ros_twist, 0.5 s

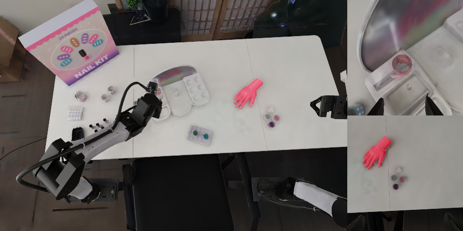R 276 -443 302, 48 2 -88, -1 -100 -2, 92. L 383 138 86, 71 -21 -67, -29 -96 -1, 45. Camera 51 46 898, 31 1 -95, 0 -100 -1

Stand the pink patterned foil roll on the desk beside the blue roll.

right_twist: {linear: {x: 0.000, y: 0.000, z: 0.000}, angular: {x: 0.00, y: 0.00, z: 0.00}}
right_gripper: {position: 0.092}
left_twist: {linear: {x: 0.001, y: 0.000, z: 0.000}, angular: {x: 0.00, y: 0.00, z: 0.00}}
left_gripper: {position: 0.046}
